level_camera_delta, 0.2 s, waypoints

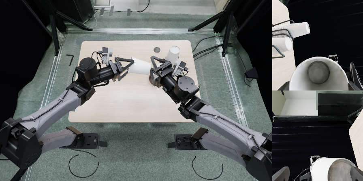R 68 536 344, -55 2 83, 2 100 -1, 89. L -36 552 350, 89 13 44, 21 -97 -14, 75. Camera 837, -1 92 38, 100 1 0

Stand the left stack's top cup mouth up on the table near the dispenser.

R517502486500497500502 L515531485509507529498
